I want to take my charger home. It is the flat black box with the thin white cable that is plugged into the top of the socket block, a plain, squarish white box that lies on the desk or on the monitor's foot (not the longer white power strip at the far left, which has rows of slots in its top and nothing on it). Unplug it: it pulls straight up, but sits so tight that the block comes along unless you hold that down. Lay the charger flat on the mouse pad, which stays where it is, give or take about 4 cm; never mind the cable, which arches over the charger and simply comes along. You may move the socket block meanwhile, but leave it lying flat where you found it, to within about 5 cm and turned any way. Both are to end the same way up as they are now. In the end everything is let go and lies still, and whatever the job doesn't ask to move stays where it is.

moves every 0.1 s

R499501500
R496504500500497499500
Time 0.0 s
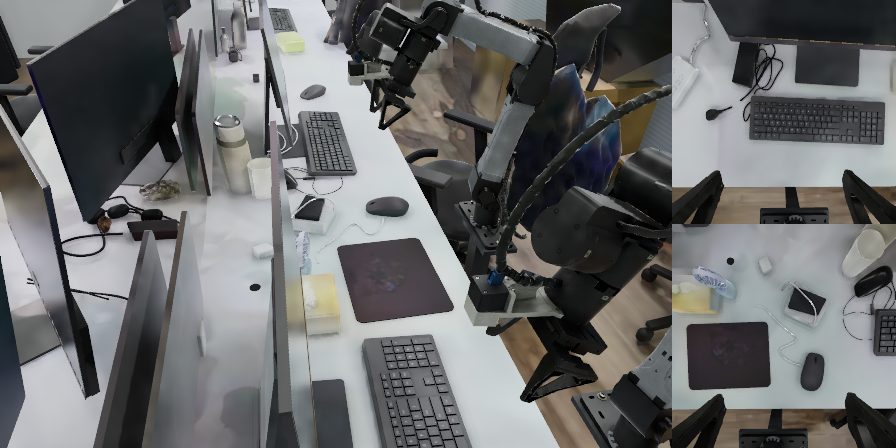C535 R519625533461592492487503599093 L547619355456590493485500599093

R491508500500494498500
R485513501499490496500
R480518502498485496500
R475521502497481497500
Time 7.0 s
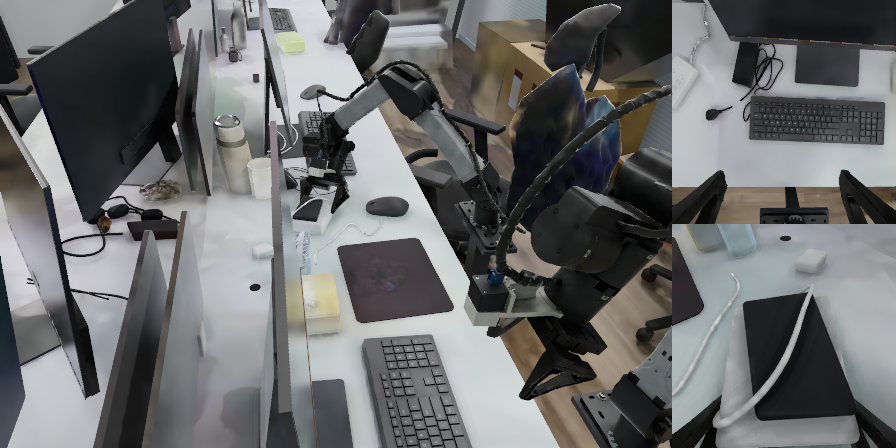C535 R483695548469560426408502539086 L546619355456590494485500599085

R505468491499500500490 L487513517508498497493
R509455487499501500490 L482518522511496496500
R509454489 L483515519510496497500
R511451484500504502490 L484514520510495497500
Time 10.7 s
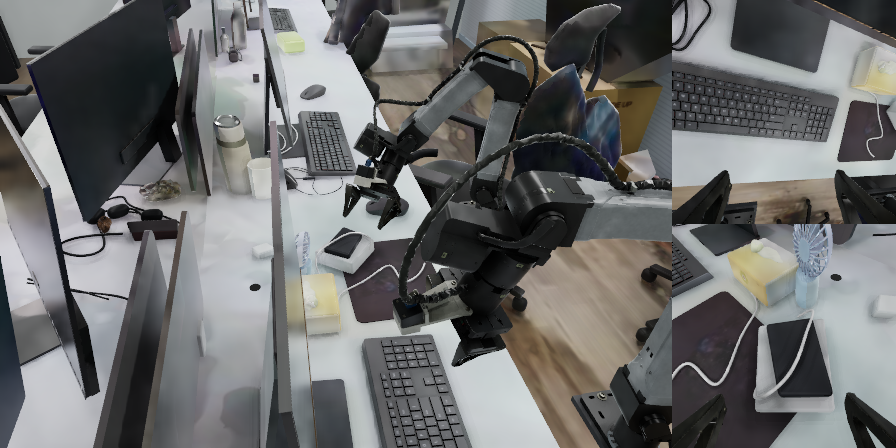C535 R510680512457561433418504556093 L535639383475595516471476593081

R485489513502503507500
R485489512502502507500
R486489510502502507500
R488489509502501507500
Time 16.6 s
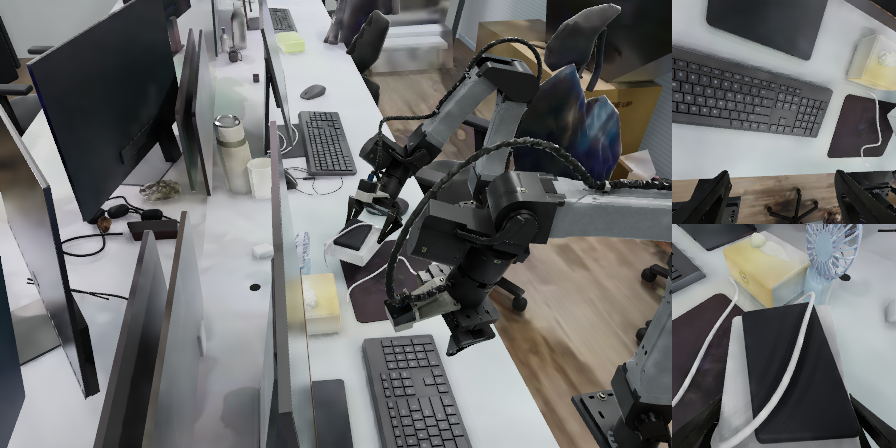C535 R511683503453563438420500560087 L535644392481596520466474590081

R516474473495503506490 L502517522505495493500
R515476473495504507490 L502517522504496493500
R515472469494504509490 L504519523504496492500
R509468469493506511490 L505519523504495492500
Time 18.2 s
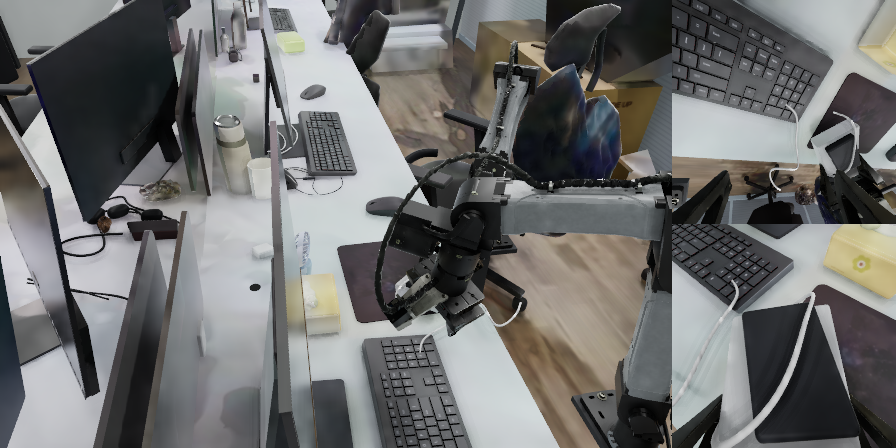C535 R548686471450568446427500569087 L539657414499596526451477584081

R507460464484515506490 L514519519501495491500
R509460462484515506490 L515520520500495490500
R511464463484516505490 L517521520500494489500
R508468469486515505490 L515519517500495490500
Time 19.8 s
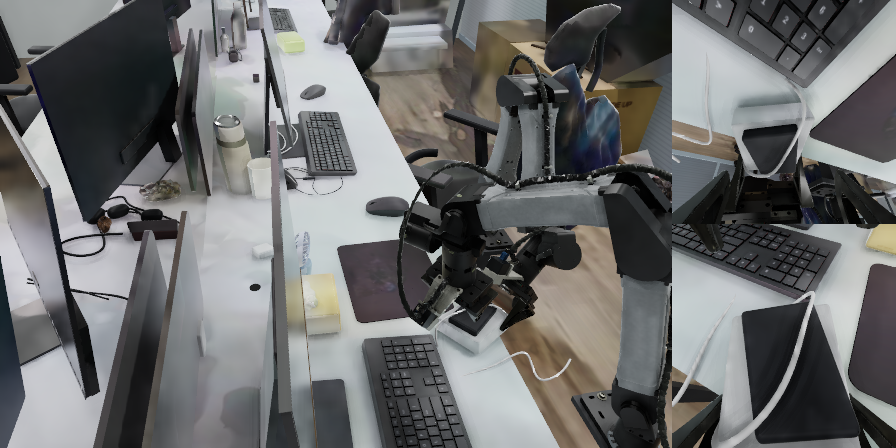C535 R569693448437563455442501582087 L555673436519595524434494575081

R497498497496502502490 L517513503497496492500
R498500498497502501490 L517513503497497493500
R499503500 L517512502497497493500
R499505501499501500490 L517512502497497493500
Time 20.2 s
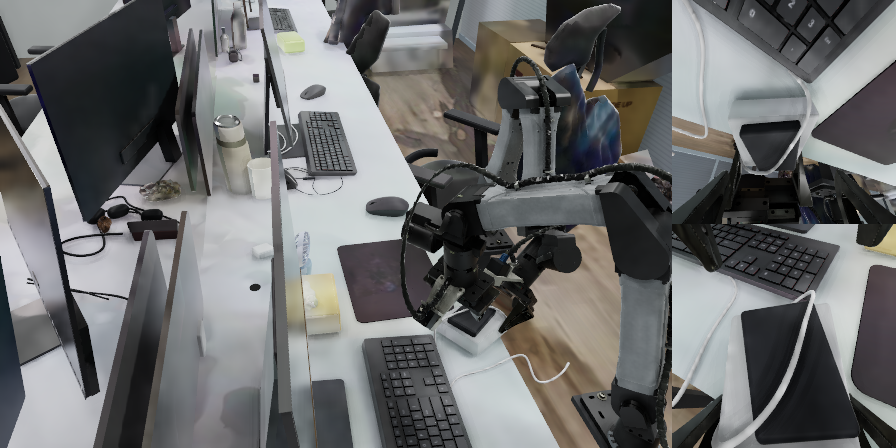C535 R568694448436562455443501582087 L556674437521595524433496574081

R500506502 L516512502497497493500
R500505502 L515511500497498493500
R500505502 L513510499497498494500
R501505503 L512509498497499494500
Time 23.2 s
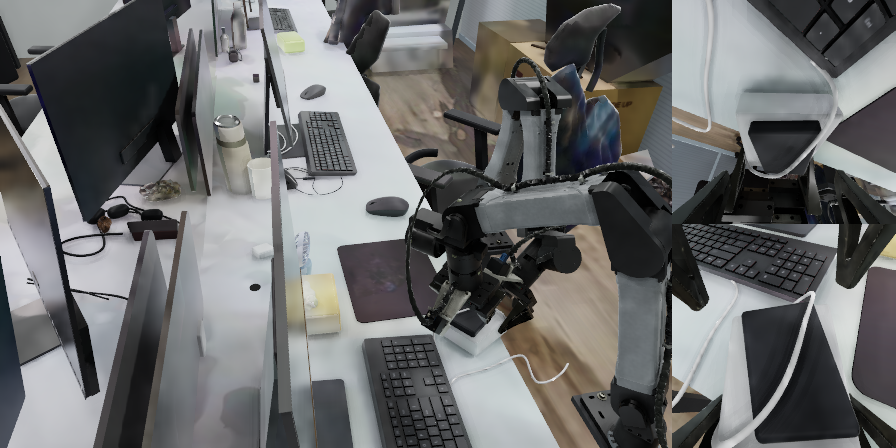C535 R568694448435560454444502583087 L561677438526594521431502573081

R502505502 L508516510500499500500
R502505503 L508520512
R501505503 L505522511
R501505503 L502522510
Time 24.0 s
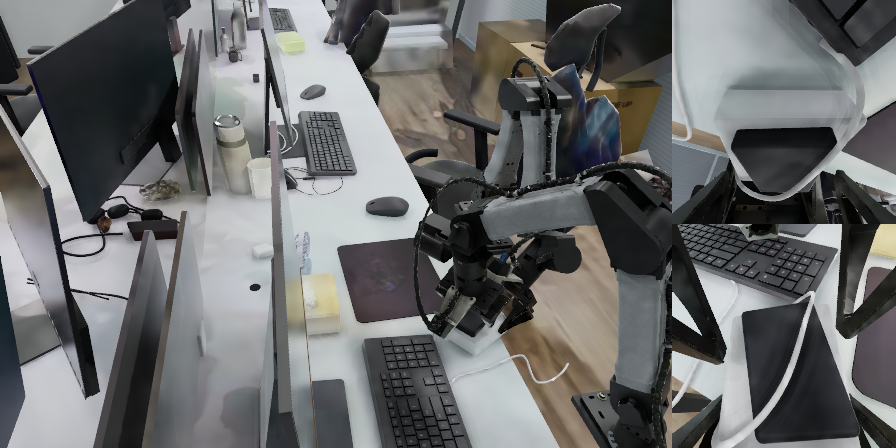C535 R568694448435560454444502583087 L564684441524594523431500573081

R501505503 L500516503
R502505502 L501515502
R501505503 L501513502
R502505502 L502513501498499498500
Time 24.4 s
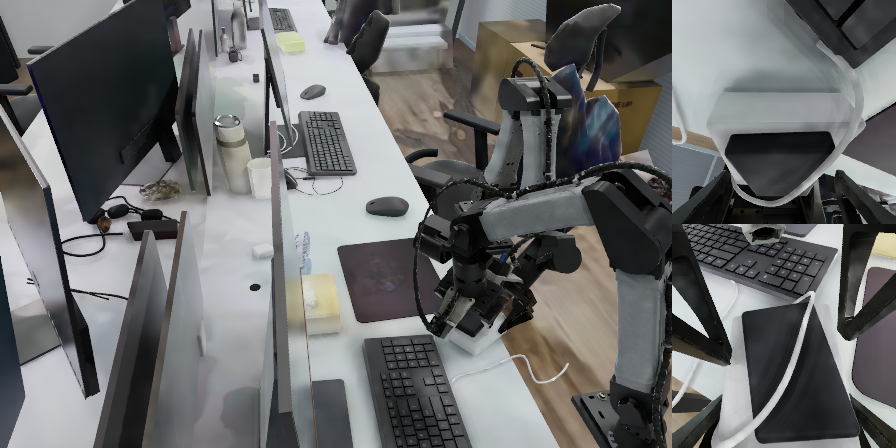C535 R568694448435560454444502583087 L564685442524594523431500572081

R501505502 L502512501498499498460
R501505503 L502512501498499498460
R501505503 L501510500499499498460
R502505502 L501510500499499498460
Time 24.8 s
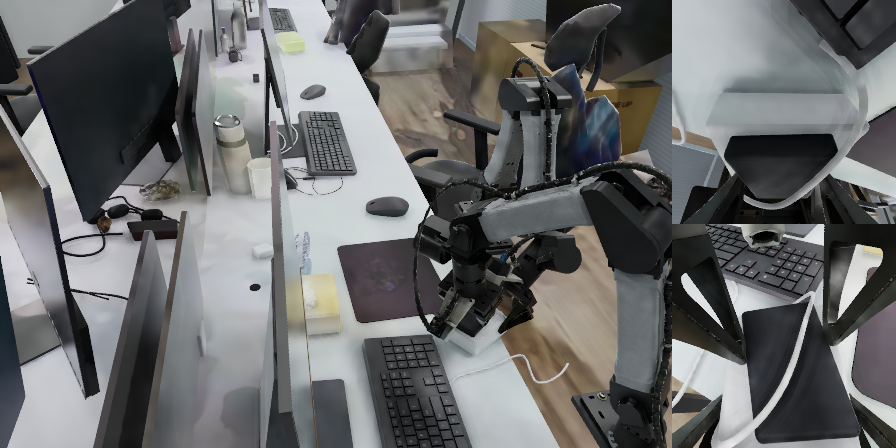C535 R568694448435560454444502583087 L564685442524594523431500572059

R502505502 L501510500499499498460
R502505502 L501510500499499498460
R502509506505499498490 L501509500
R503513510508498497490 L502510500
R504516513511498497490 L502509500
R505520517513497496490 L503508501
R505521518514497496490 L504505502500499497490
R505523520515497496490 L504502503501499496490
R505522520515497496490 L504497504501499496490
R505522520515497496490 L504493505502499496490
R504522520515497496490 L504490505502499496490
R504522520515497496490 L504490505502499496490
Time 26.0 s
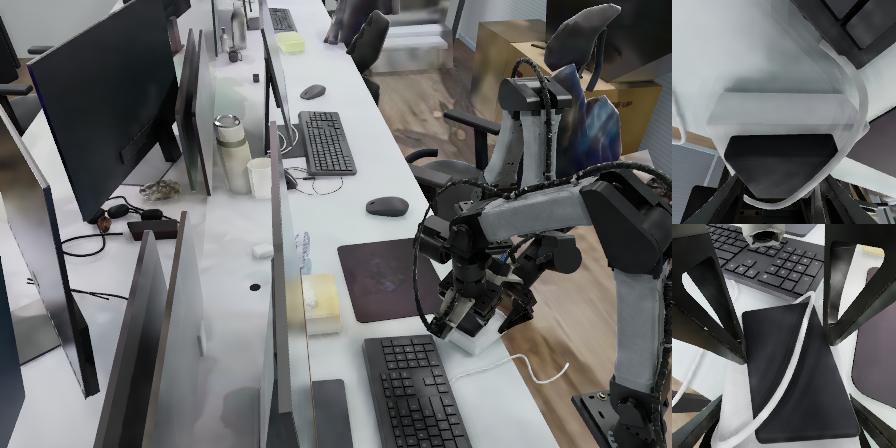C535 R568694448434560454444502583087 L564685442525594523431501572059

R504522520515497496490 L504487505502499496490
R505522520515497496490 L504484505502499497490
R505522520515497496490 L504481505502499497490
R504522520515497496490 L504478505503499497490
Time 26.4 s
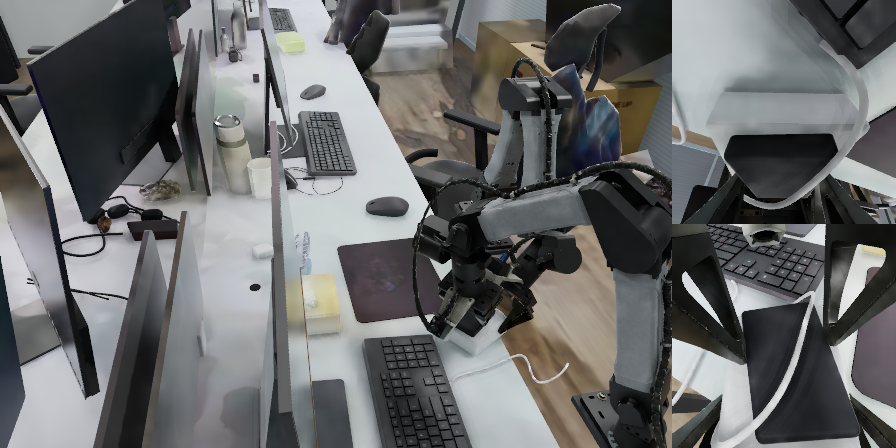C535 R568694448434560454444502583087 L564685442525594522431501572059

R504522520515497496490 L504478505503499497490
R504522520515497496490 L504479505503499497490
R505523520515496496490 L504479504503499497490
R505522520515496496490 L504479504503498497490
R505523520515496496490 L504479505503499497490
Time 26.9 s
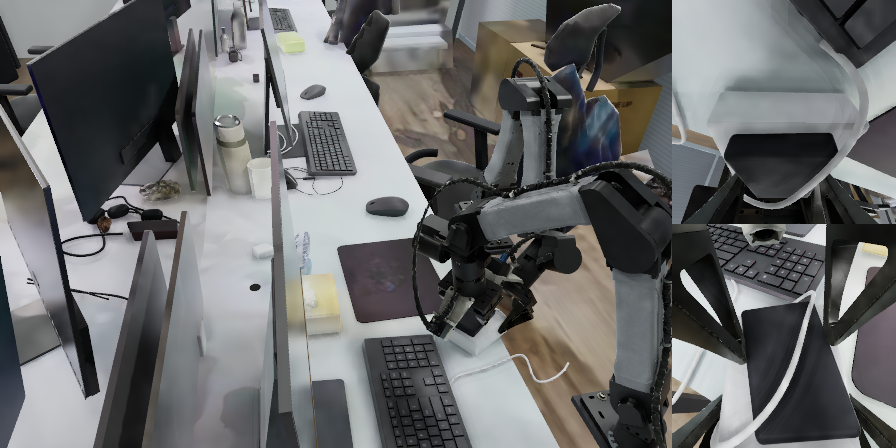C535 R568694448434560454444502583087 L564685442525594522431502572059

R505523520515496496490 L504479505503499497490
R505522520515496496490 L504481504503499497490
R505523520515497496490 L504488504504499498490
R505522520515497496490 L503495503503500499490
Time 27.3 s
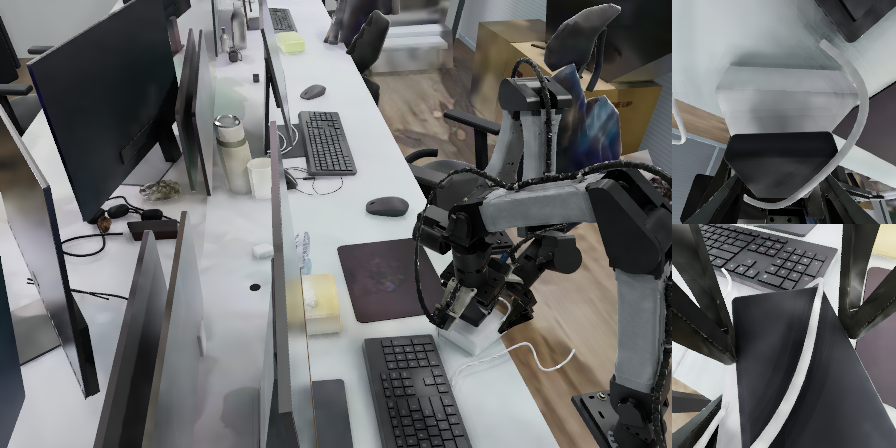C535 R568694448434560454444502583087 L565679444529593525430503571059

R504522520515497496490
R504522520515497496490 L498504498
R504522520515497496490 L497504497
R505522520514497496490 L497504497
R505522520514497496490 L497504498
R504522520515497496490 L497504498
R504522520515497496490 L498504498
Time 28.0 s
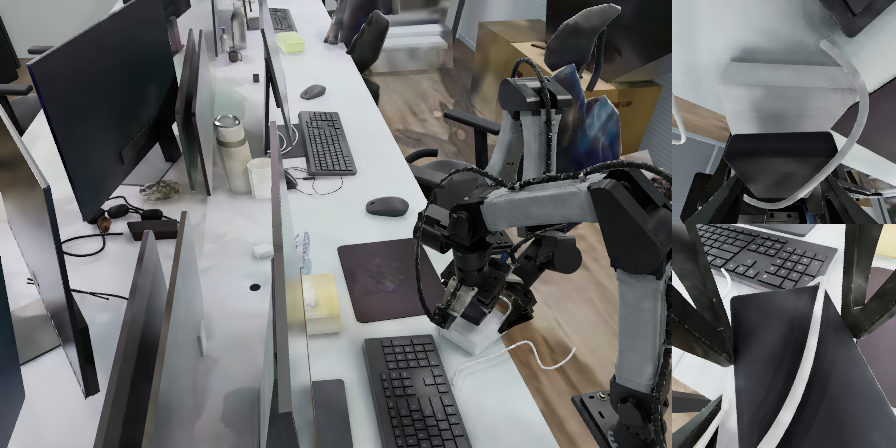C535 R568694448434560454444502583087 L565679444528593525430502571059

R504522520515497496490 L498503498
R505522520515497496490 L499503499
R505522520514497496490
R504522520514497496490
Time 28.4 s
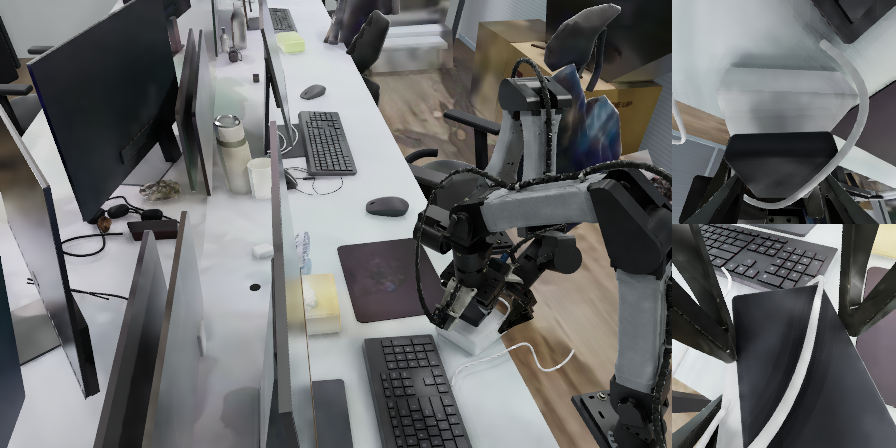C535 R568694448434560454444502583087 L565679443527593524430502571059

R504522520514497496490
R504522520514497496490
R504517515511497496490 L500497494
R502513510507498497490 L498492488
R502508506504499498490 L496485477499500500490
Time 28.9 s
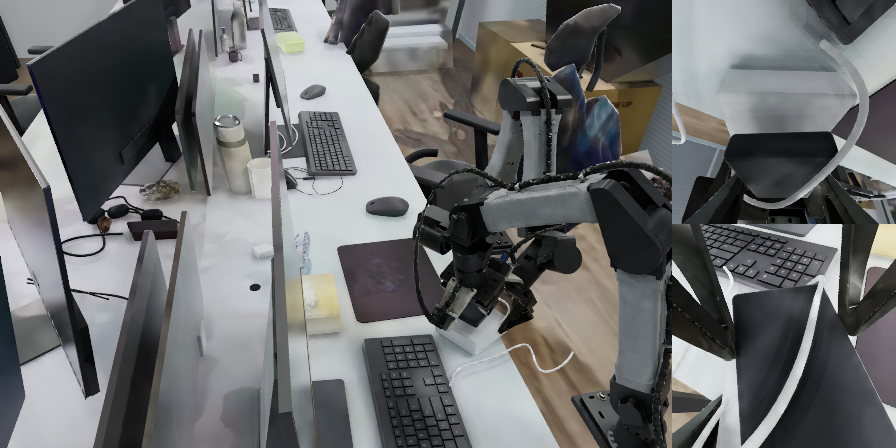C535 R568694448434560454444502583087 L564679442527593524431502572059

R501503501501499499490 L494478467
R501494500500499499490 L494475465498499501490
R500485499499500500490 L496477468
R493475506 L500484478
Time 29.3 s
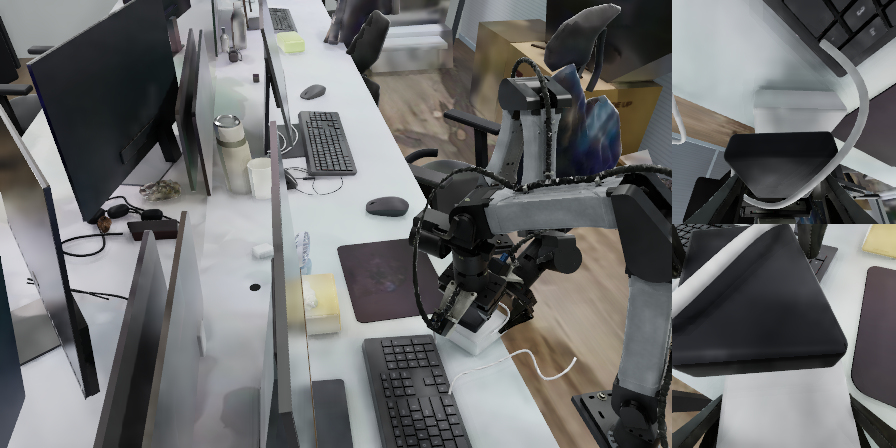C535 R568694448435561454444502583087 L562673433526594524430501571059

R487465514 L500488486
R483463515497499501490 L499490492
R475463517497499503490 L498490496
R471468519497497504490 L496490499
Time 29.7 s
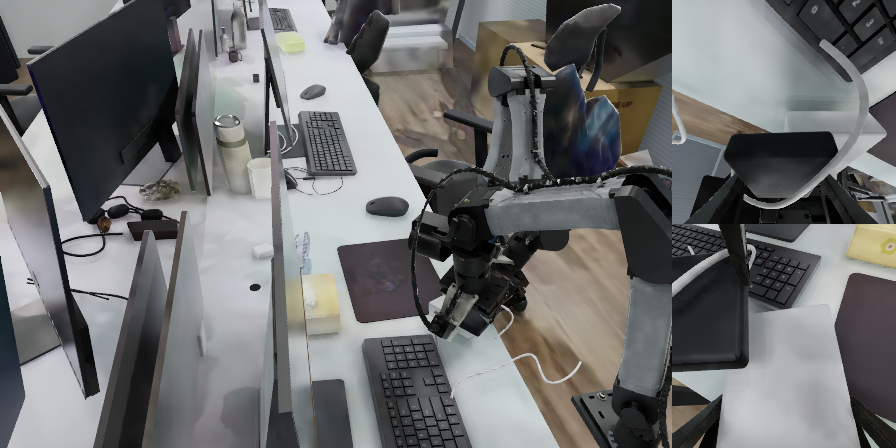C535 R564688455438564454444504582087 L562673431527594522431503572059

R468471522498496505490 L496491501
R467472522497494506490 L496492501
R468473518496492506490 L496493501
R467474516495490506490 L497494501
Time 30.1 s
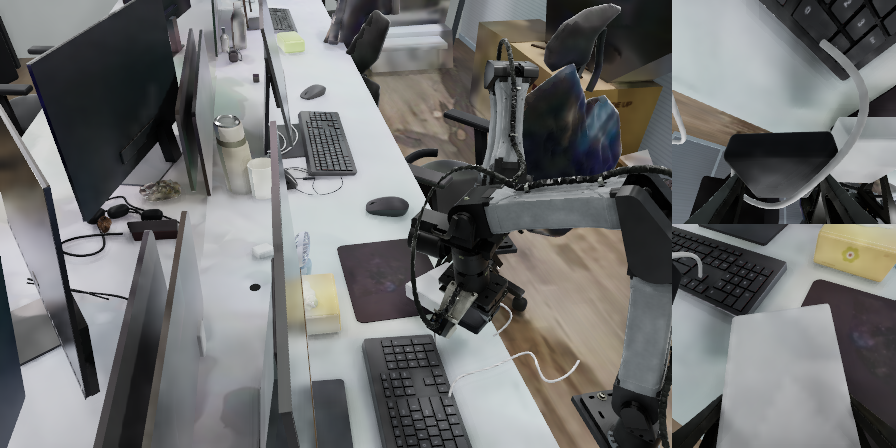C535 R553686467439565455443503582087 L561672432526594523431502572059

R476474506494490506490 L497495501
R476473503493489507490 L496496503
R474473504493488508490 L495497505499498500490
R467472511492488509490 L494498507
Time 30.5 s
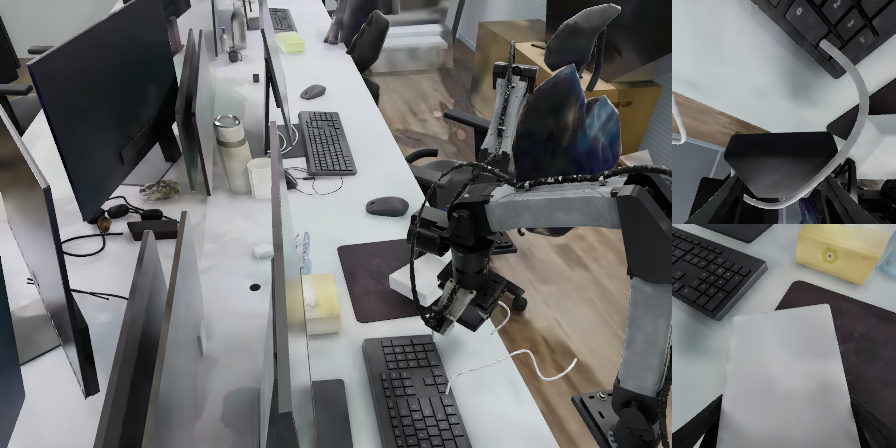C535 R545686476442567453440503580087 L560671432525594524431500572059

R473471506492489510490 L495500506
R475471503493486510490 L495502509498498499490
R473471504493484511490 L493503512499497499490
R468471511493485511490 L491503515499497499490
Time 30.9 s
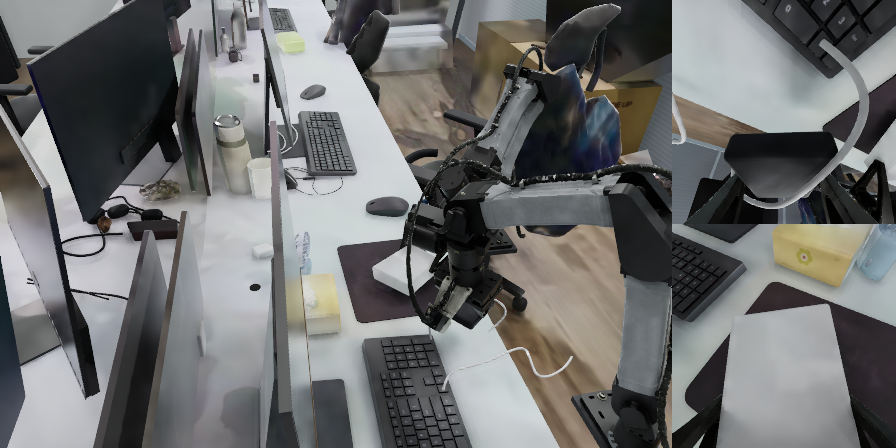C535 R537686485445568451437505578087 L559672434525594523431501572059

R473470506494486513490 L491502513499497499490
R475469503495483513490 L490502515499497499490
R472470506495482513490 L489503517500496500490
R464469513496483514490 L488504520500496499490
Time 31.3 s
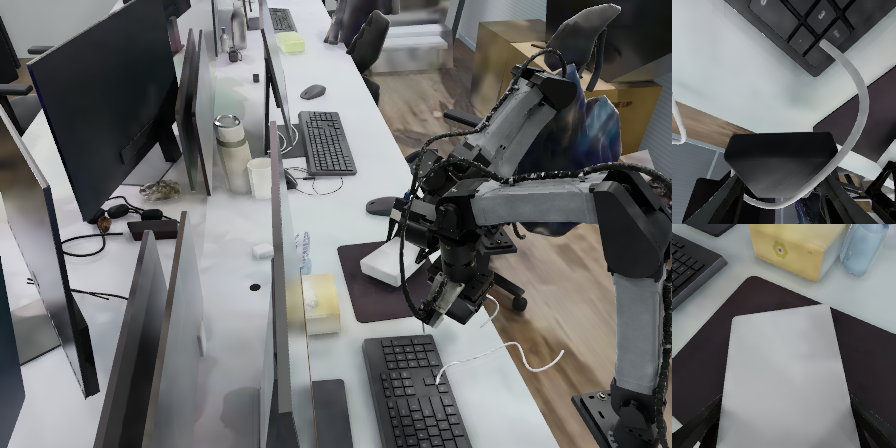C535 R531688494449569448434508575087 L557673439525594523430502572059

R467465507496484516490 L490504516500496499490
R468464505496482517490 L489504518500496499490
R467466510496482516490 L489504518500496499490
R462470518497483514490 L488504522500497499490
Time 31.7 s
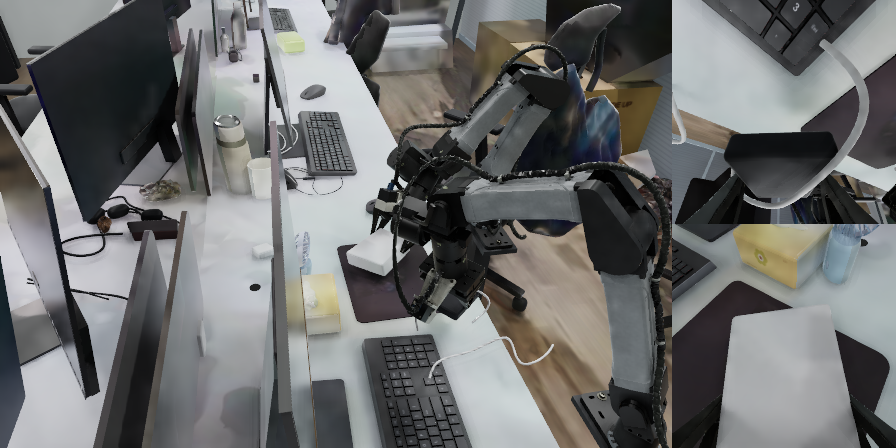C535 R523687501453567443429509570087 L554674443525594523429502571059

R468471513498485514490 L491504518500497499490
R471472512498484515490 L491504517500497499490
R472474516498484514490 L491504517499496499490
R467476523498485512490 L488504521500496499490
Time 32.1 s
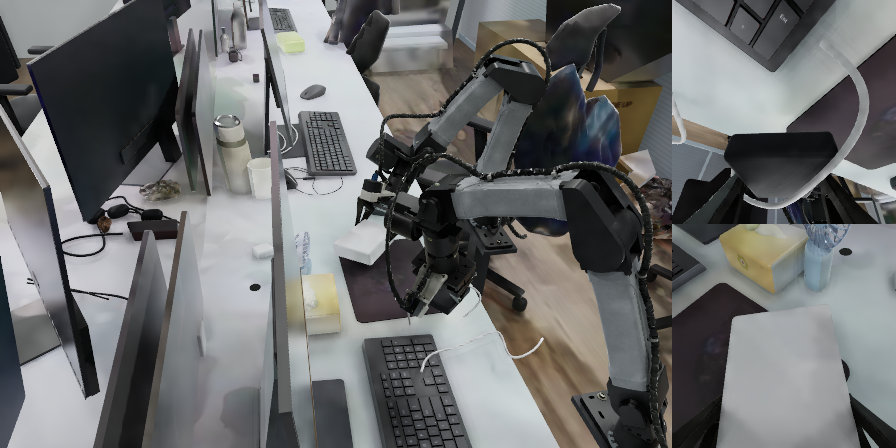C535 R516686507455566439425509565087 L551675447525594523429501570059

R472476518499487512490 L492504516499496499490
R475476517498486512490 L493505515499496498490
R477478518497485510490 L492505516499496498490
R472480526497486509490 L489506520499496499490
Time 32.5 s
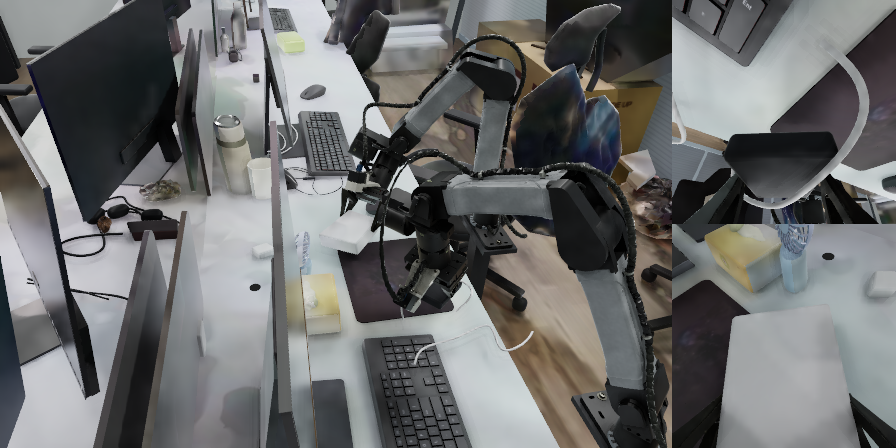C535 R506685518459565436420508560087 L548677453524594524428500569059

R477480519498488509490 L493506515499497498490
R480479518497488509490 L494506515499497498490
R481480519496487508490 L493507516499496498490
R476480525495488507490 L490507519499496498490
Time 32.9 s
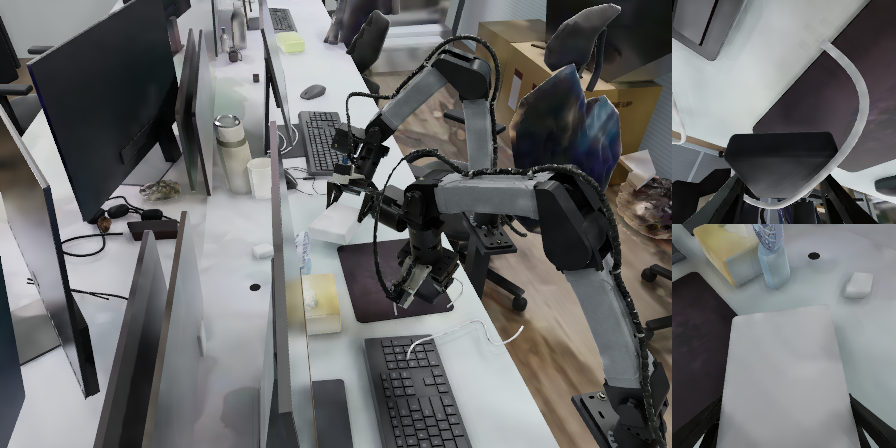C535 R499685527463565434416507554087 L545678458523594525427500569059

R474482530496489507490 L490510521499496498490
R477483527495488507490 L490512522498496498490
R484483519495489506490 L492511518498496497490
R487487518494490505490 L492513519498496497490
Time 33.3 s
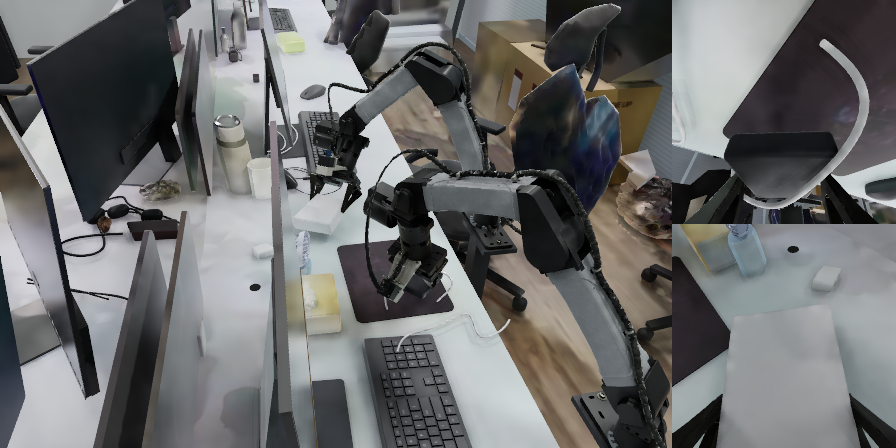C535 R490687538467565432412504548087 L542681465522594526426499568059

R488489518494491504490 L491515520498496497490
R486493518494492505490 L490519521498496498490
R487496517494493505490 L491521520498496498490
R494491508494494504490 L496517513498496497490
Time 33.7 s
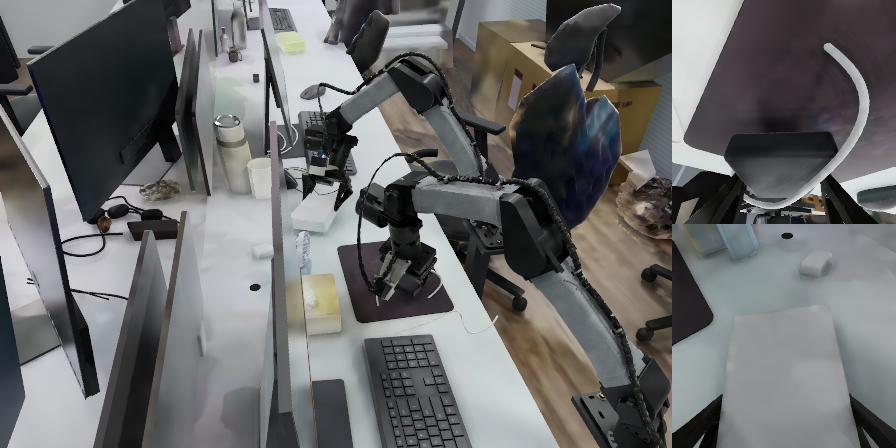C535 R485691546471565430409504542087 L538686472522594526425499567059

R496491503494495504490 L497516509498496497490
R497491501494496504490 L498515506498497498490
R496492501494497504490 L498515506498497498490
R498495501495498503490 L499516505498497498490
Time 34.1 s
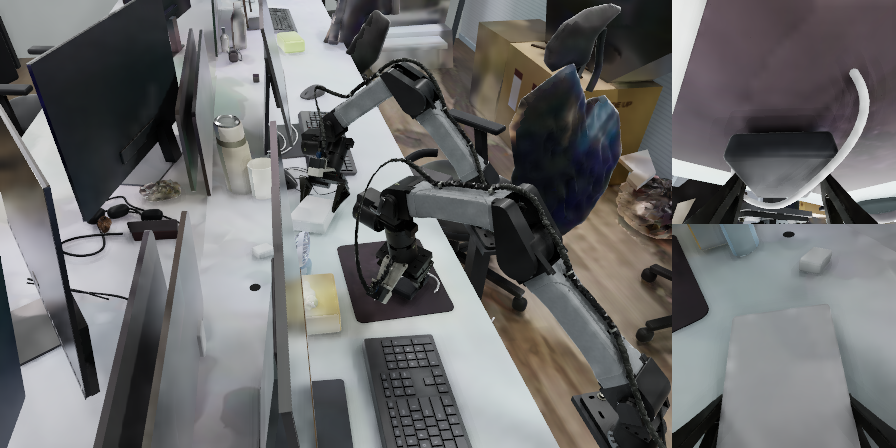C535 R484693547472563428408504539087 L537690473523594525425501566059

R500497500497499502490 L499515504
R501497500 L499512503
R501499500 L499511503
R501502501 L500513502
